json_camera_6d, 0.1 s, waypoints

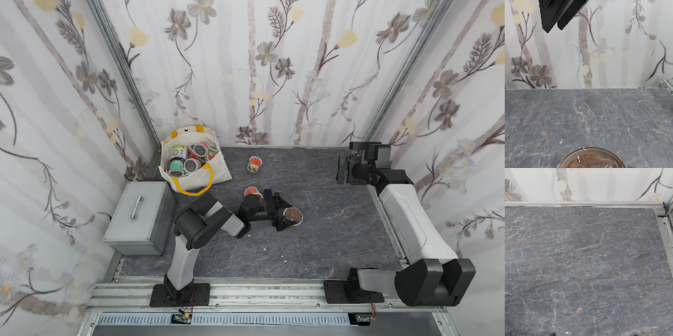R 362 41 820, 0 -14 99, 100 0 1, 74. L 159 189 871, 99 -7 13, 13 79 -59, 67. Camera 882, 2 -64 -77
{"right": {"position": [0.362, 0.041, 0.820], "rotation": [0.004, -0.990, -0.141, 1.000, 0.004, 0.005], "gripper": 0.074}, "left": {"position": [0.159, 0.189, 0.871], "rotation": [0.061, -0.604, -0.795, 0.128, 0.794, -0.594], "gripper": 0.067}}

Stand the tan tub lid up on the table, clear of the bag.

{"right": {"position": [0.362, 0.042, 0.821], "rotation": [0.005, -0.990, -0.139, 1.000, 0.004, 0.006], "gripper": 0.074}, "left": {"position": [0.162, 0.207, 0.871], "rotation": [0.074, -0.631, -0.772, 0.115, 0.775, -0.622], "gripper": 0.052}}
